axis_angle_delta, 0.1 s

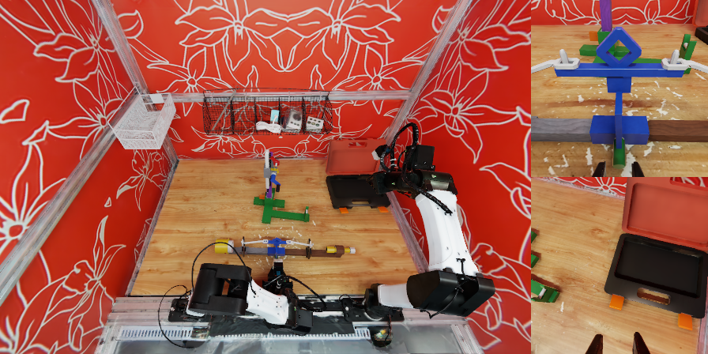R 352 -315 291, 66 19 -73, 28 -96 0, 20. L 128 28 68, 96 -1 -28, -2 -100 -2, 19. Camera -138 59 881, 65 1 -76, 0 -100 -1

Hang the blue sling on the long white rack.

right position: 0.0 0.0 0.0; gripper: 2.0
left position: 0.1 0.0 0.3; rotation: 0.25 -0.97 -0.05 0.6; gripper: 2.0
